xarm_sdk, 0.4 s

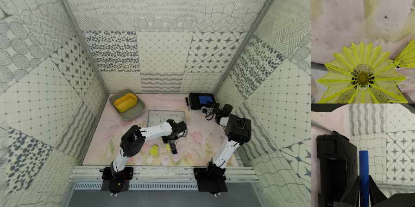R 523 -406 129, 92 37 -16, 17 -2 98, 19. L 206 -37 60, 8 4 -100, -31 95 1, 26. Camera -101 56 872, 64 0 -77, 1 -100 0
right.set_servo_cartesian([522.8, -406.2, 129.1, 99.0, -4.6, 111.1])
right.set_gripper_position(177)
left.set_servo_cartesian([206.3, -36.6, 60.3, 179.3, 5.0, -162.0])
left.set_gripper_position(241)

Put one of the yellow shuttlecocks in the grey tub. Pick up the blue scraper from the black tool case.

right.set_servo_cartesian([476.0, -365.8, 157.0, 112.3, -24.3, 97.5])
right.set_gripper_position(0)
left.set_servo_cartesian([217.0, 77.0, 126.6, 181.1, 5.6, -141.6])
left.set_gripper_position(187)
